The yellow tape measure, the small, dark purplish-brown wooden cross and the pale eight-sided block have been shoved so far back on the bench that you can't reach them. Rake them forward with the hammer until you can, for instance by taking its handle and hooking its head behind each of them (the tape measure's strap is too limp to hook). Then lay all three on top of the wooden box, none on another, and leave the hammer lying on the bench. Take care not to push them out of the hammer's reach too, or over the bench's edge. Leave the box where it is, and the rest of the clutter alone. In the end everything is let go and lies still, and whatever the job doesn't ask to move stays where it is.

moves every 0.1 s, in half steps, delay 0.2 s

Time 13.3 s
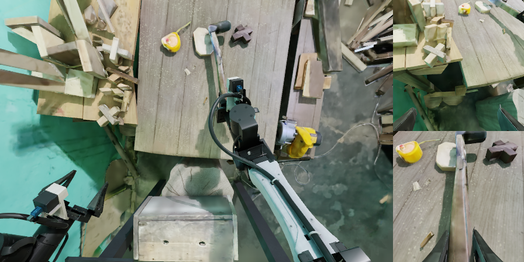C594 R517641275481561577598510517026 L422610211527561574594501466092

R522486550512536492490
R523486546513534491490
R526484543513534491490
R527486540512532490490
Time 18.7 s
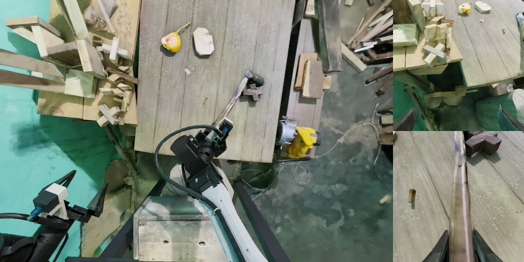C594 R512649245533571563584509446026 L422610211527561574594501466092

R535484420499508493490
R532484433498506491490
R531484444498506491490
R532482470499504490490
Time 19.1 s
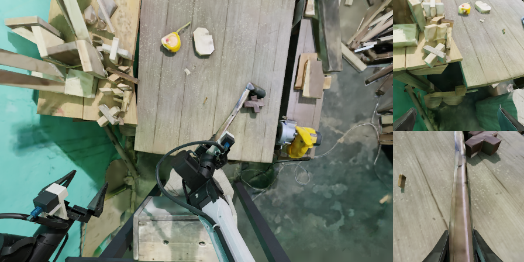C594 R512648234533571562583509445026 L422610211527561574594501466092

R531478487500504487490
R529470504501504486490
R528462518504504486490
R523442517507506486490
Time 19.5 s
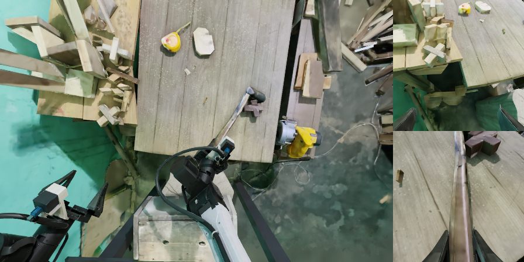C594 R512648232533571562583509445026 L422610211527561574594501466092

R519424513510504484490
R515422524513498484490
R508418543517492483490
R497426568520482483490
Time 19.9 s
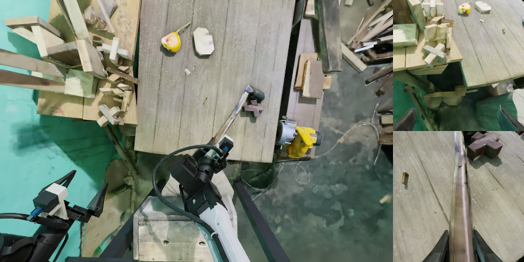C594 R511646233533571562583508445026 L422610211527561574594501466092

R491438582518476482490
R496456585513472478490
R501480581508472475490
R500508574501470473490
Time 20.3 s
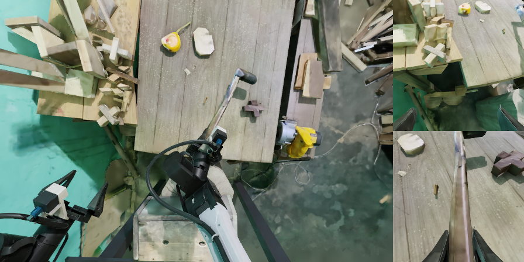C594 R504638244524564573588516456026 L422610211527561574594501466092

R496530566497466471490
R490536566495464475490
R486530570497464479490
R480520575500464482490
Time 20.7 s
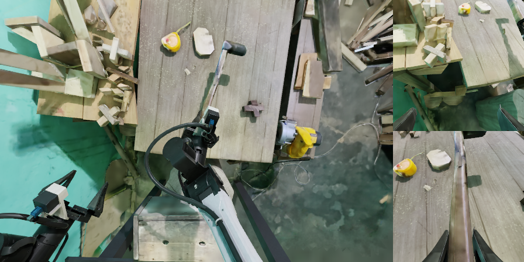C594 R499636259514558580595514474026 L422610211527561574594501466092

R475512576501464483490
R486510554500472487490
R488510547501474489490
R488510544501478492490
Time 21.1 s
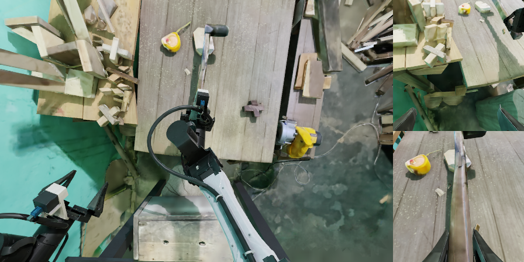C594 R495638269504556583599511488026 L422610211527561574594501466092

R486510546502478493490
R491506539500482494490
R495506531498484494490
R496504527499486496490
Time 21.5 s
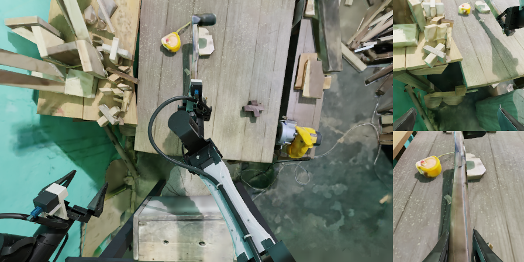C594 R491639276497554584600509498026 L422610211527561574594501466092

R498504525499486496490
R500506524499488496490
R500506524497488497490
R500506521499488498490
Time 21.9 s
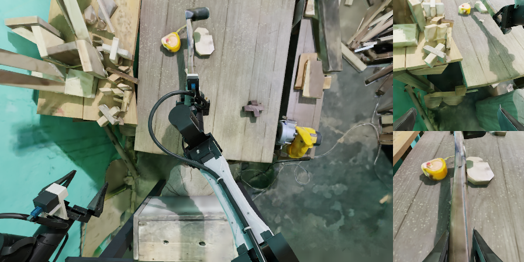C594 R489639280493553584600507504026 L422610211527561574594501466092

R500504521499488498490
R503502516499492498490
R503500513499494498490
R505498509
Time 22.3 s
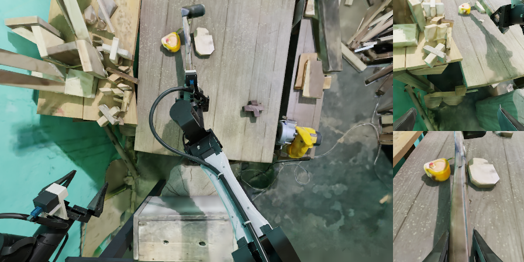C594 R488640282490553584599507508026 L422610211527561574594501466092

R506500508
R505500506
R505500506
R505500506
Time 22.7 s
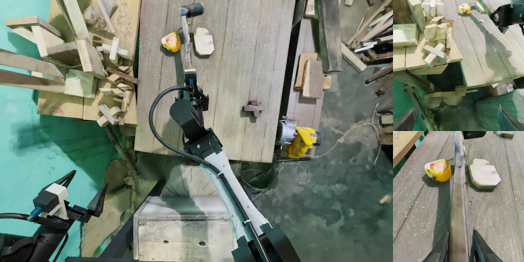C594 R488640282489553584599507509026 L422610211527561574594501466092

R504500505
hold
hold
hold
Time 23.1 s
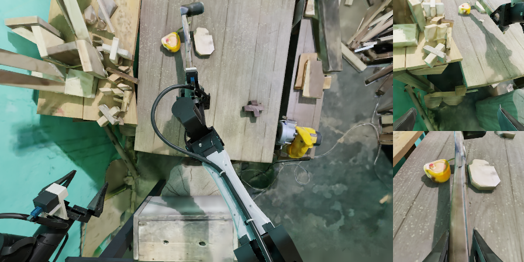C594 R489640283488554584599506510026 L422610211527561574594501466092

hold
hold
hold
hold
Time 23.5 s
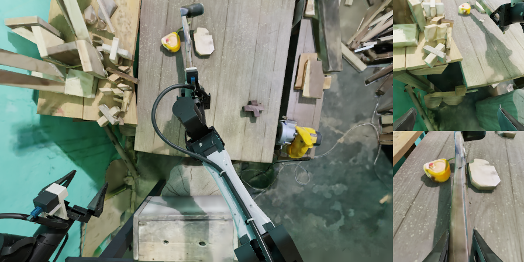C594 R489640283488554583599506510026 L422610211527561574594501466092

hold
hold
hold
R503508500494500500490
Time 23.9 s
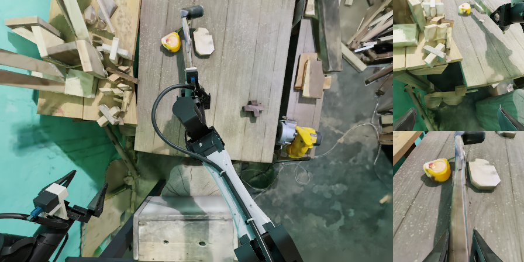C594 R489640283488554583599506510026 L422610211527561574594501466092

R506516500490500498490
R507528499485500497490
R512536498482500497490
R511530501487500500490
R511520507493502504490
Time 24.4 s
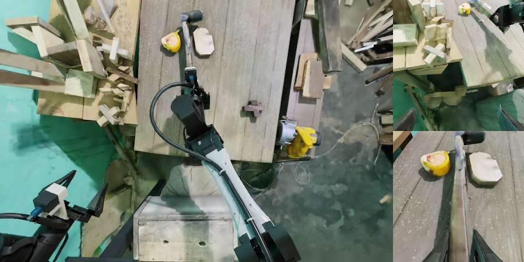C594 R489643283489560579599504511026 L422610211527561574594501466092

R508508509497502505490
R506506508
R505510503
R506512500
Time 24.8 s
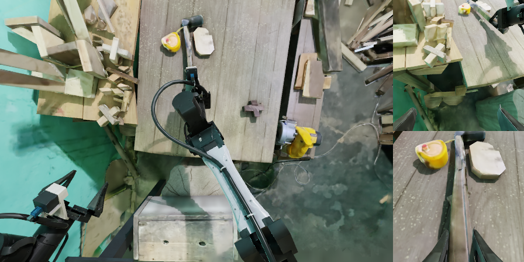C594 R490646283489563577599504511026 L422610211527561574594501466092

R510512497
R516514491
R521516485
R527518477494504500490
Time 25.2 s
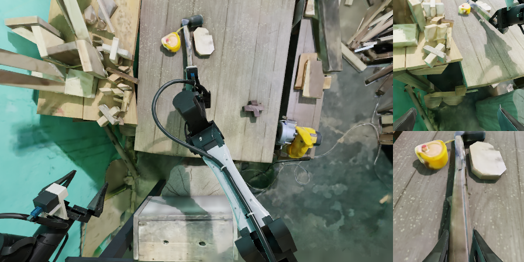C594 R490646284488562577599505511026 L422610211527561574594501466092

R534506469493504501490
R543500461492504499490
R552500453492504499490
R558498445492502499490
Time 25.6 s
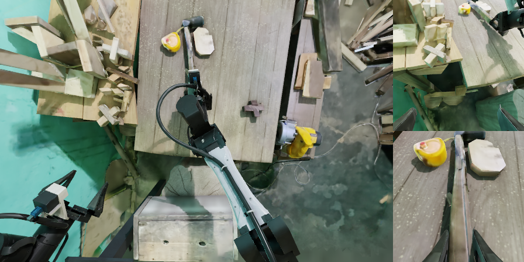C594 R491648282487561579599506512026 L422610211527561574594501466092

R566498436492502499490
R569498430492502499490
R571498426492502499490
R571498423492502499490
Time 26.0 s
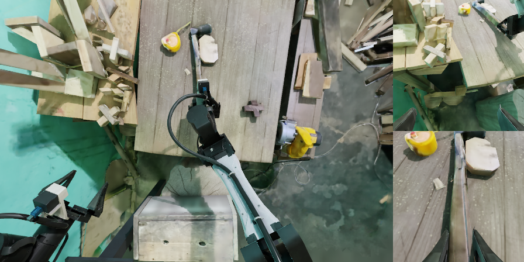C594 R498649274488561578599505511026 L422610211527561574594501466092

R570498422492502499490
R569496420494500500490
R567496422
R566496423
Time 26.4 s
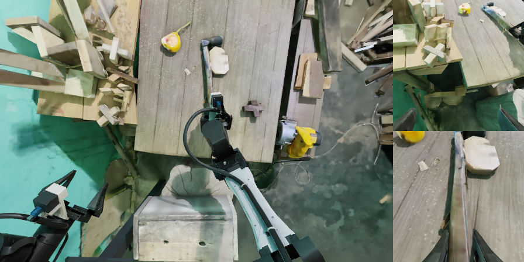C594 R508650264489562578599506510026 L422610211527561574594501466092

R560494428494500500490
R555494432
R551494436
R547494439
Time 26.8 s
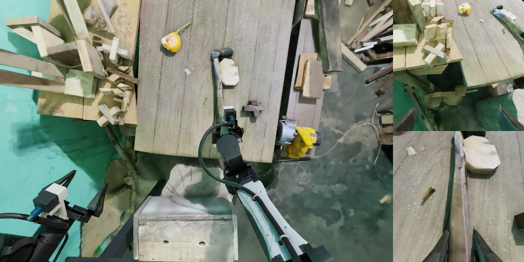C594 R518651254489562577599506510026 L422610211527561574594501466092

R535490452
R523488465494500500490
R506482482
R495474494
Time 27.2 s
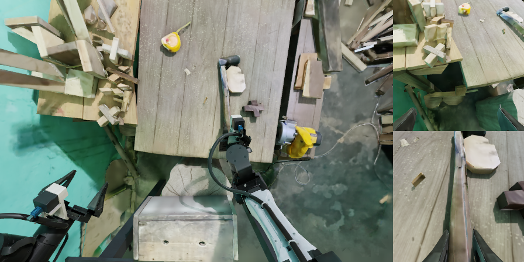C594 R522651249489563577599505509026 L422610211527561574594501466092

R488460502501500502490
R484446509507500502490
R487428506511500504490
R487410506514500504490
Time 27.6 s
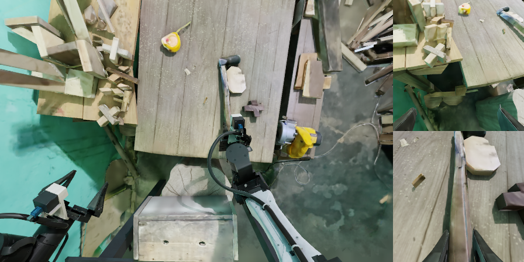C594 R522650249490564576599505509026 L422610211527561574594501466092

R463410518517498504490
R441420527517496504490
R424442534514494504490
R418456536511494504490
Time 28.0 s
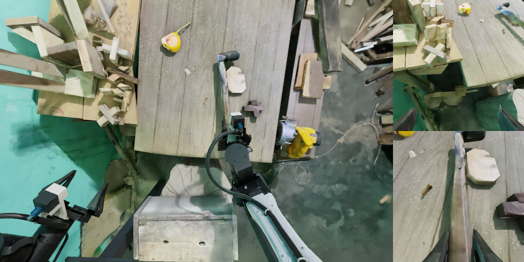C594 R519644251489562578599505510026 L422610211527561574594501466092

R419474538510494502490
R427500531506496500490
R434522522500496497490
R436528520499496496490
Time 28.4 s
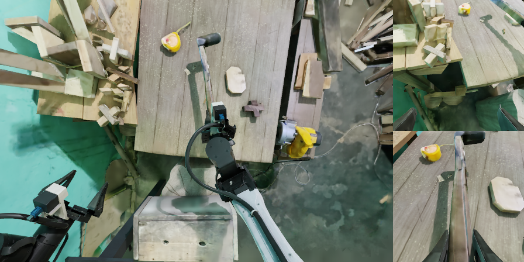C594 R505635260482554582598507516026 L422610211527561574594501466092

R431518524500496497490
R428504530504496499490
R424494534507496502490
R425494532507496502490
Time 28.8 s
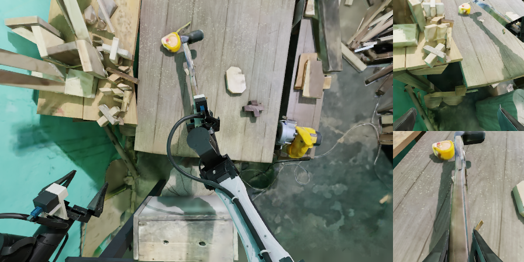C594 R492640265480556581598506521026 L422610211527561574594501466092

R450498519
R459504514503498500490
R464506513
R463506516503498497490
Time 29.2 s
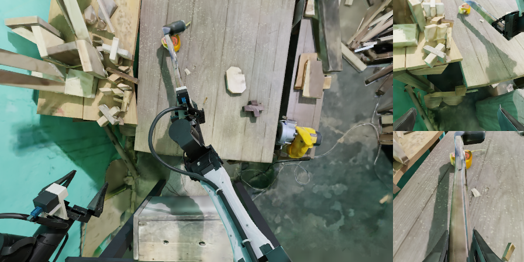C594 R482639270476553581597507524026 L422610211527561574594501466092

R467502510
R468498509
R471496506
R477496507503500500490
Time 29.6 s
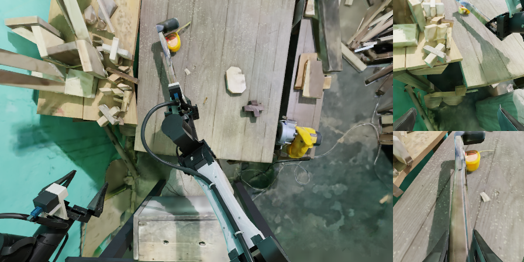C594 R476640273475553581597506525026 L422610211527561574594501466092

R480496504
R483498504503500500490
R480500504
R480500501502498499490
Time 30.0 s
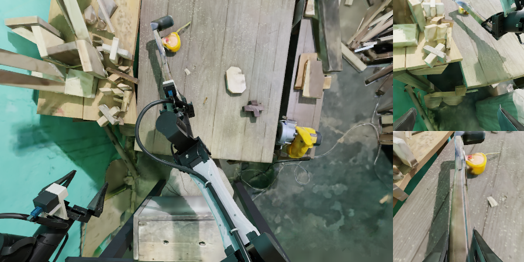C594 R473640275474552581596507526026 L422610211527561574594501466092

R485500497
R488498495
R490496495
R492496497
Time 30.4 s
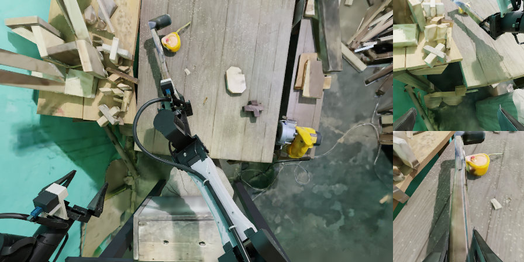C594 R472640276474552581596506527026 L422610211527561574594501466092

R492496497
R492496497
R492498497
R495498497
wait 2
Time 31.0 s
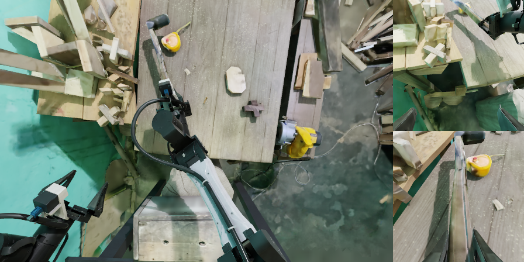C594 R470640275473552581596506527026 L422610211527561574594501466092

R504502502
R505502503
R504502502
hold
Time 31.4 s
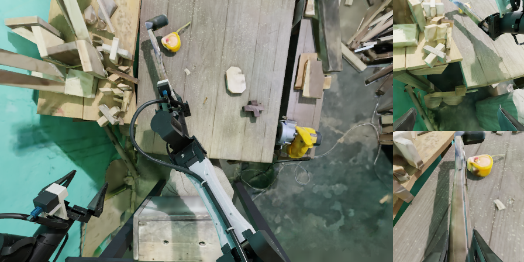C594 R470640275474552581596506527026 L422610211527561574594501466092

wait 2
R503504500493500498490
R502508499486500496490
R503514495479500494490
R503520492476498494490
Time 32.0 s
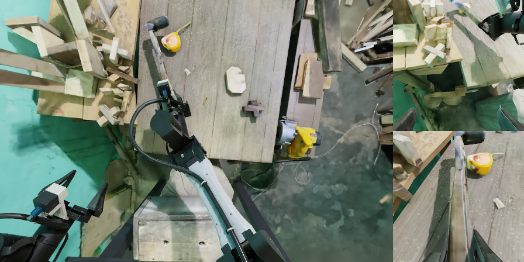C594 R471641275476556579596504527026 L422610211527561574594501466092

R497512497482498500490
R491504502490498506490
R490502503494498508490
R493506504495500510490
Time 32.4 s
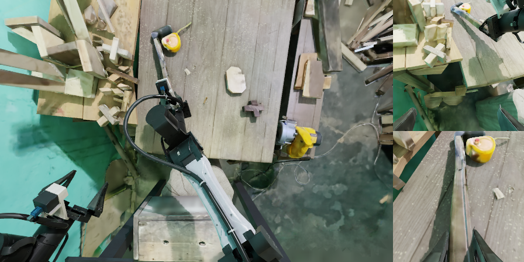C594 R471643273479564574596501527026 L422610211527561574594501466092

R500506497497504508490
R508506488497510508490
R515508477495518507490
R522508468491524502490
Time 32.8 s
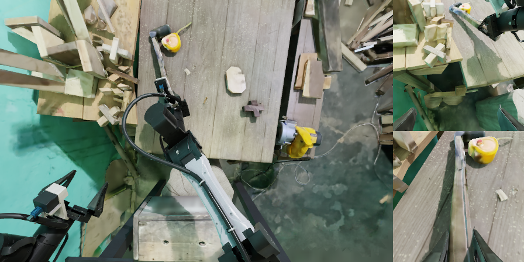C594 R470643274477564573596504527026 L422610211527561574594501466092

R525496458490536501490
R517494449490544501490
R510494441490548501490
R505492438491548502490
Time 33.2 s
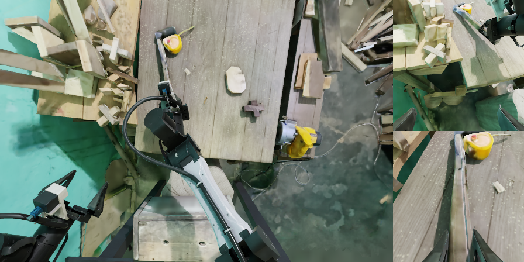C594 R471644271483564575598505518026 L422610211527561574594501466092

R500488442495544504490
R499488446500542506490
R498488449501538507490
R498488452502536506490
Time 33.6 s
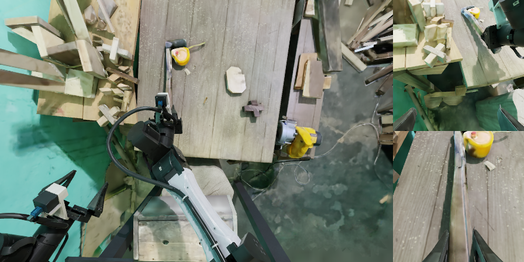C594 R469644262498568574600504499026 L422610211527561574594501466092

R500488450505532506490
R501488452508528506490
R510494447506524500490
R518490440503522497490
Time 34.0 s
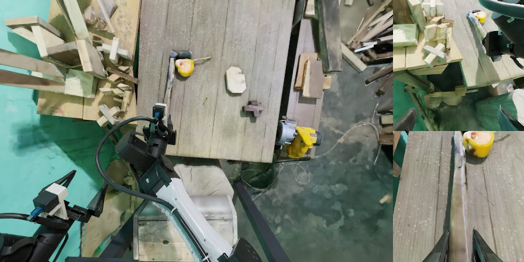C594 R466644254505568573599508486026 L422610211527561574594501466092

R524482435502518499490
R527480433500514500490
R530480430500512500490
R533480430502510499490
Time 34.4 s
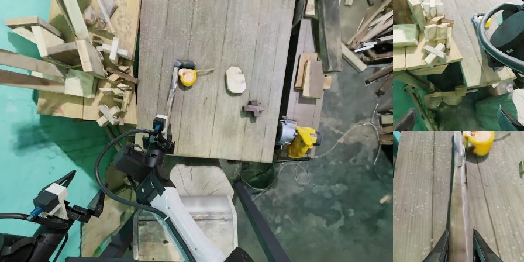C594 R466646246510568573598507479026 L422610211527561574594501466092

R534480429502508499490
R534480429502508499490
R531480444502506496490
R527478461500506494490
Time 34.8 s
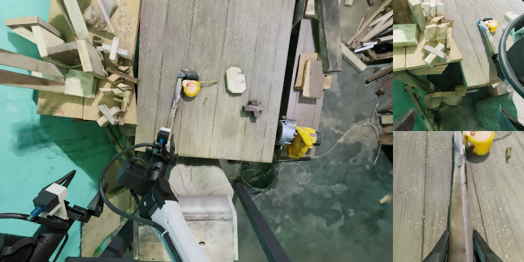C594 R469646237511568572597508478026 L422610211527561574594501466092

R517472489503506495490
R510466505505506496490
R502464524507502496490
R494464542512498498490
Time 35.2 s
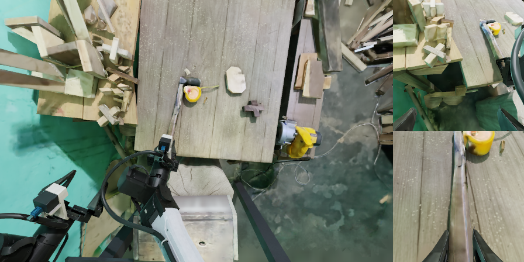C594 R469646233512568572597507478026 L422610211527561574594501466092

R494476561516488494490
R502498570517482489490
R515524574513478478490
R521542571509474474490
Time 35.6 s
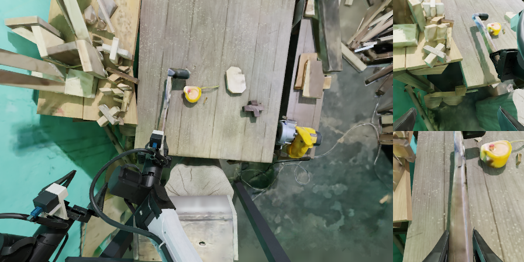C594 R461638241500562578598517486026 L422610211527561574594501466092

R517542567509472477490
R508532556509474479490
R499520545509476482490
R498508528505484488490
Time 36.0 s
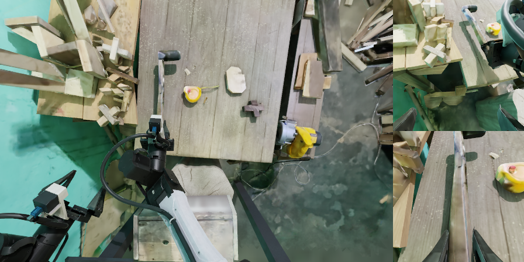C594 R462643251494558581599513498026 L422610211527561574594501466092

R498510523504486489490
R501516520503490492490
R503522521503492495490
R508524519502494496490
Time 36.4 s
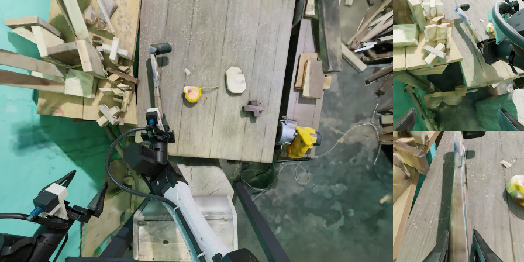C594 R460644256489555582599508508026 L422610211527561574594501466092

R510522518
R510520512
R508516509
R506516508
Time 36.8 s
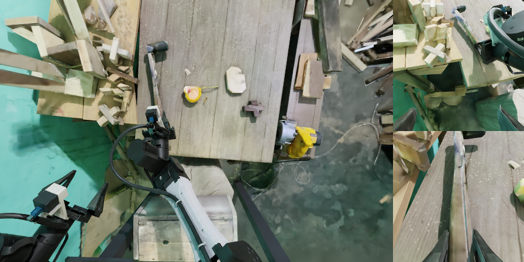C594 R460648258486555582599507512026 L422610211527561574594501466092

R506510508
R508508506
R510506505
R510504505
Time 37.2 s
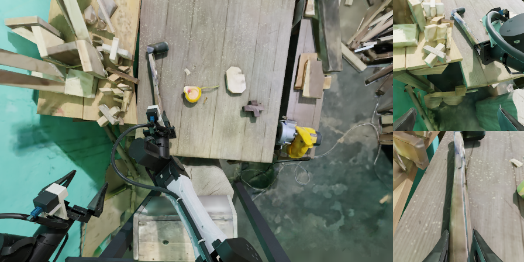C594 R460650258486555582599507513026 L422610211527561574594501466092

R510504505
R510504505
R510506505
R508506503
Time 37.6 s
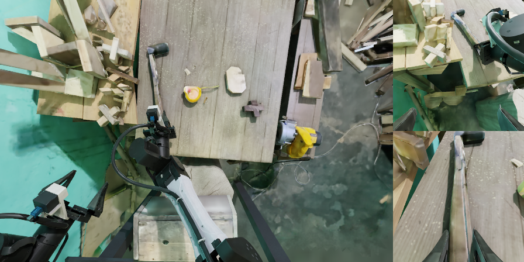C594 R460649259486554583599507513026 L422610211527561574594501466092

R507506502
R506506500
R502506499
R500506497
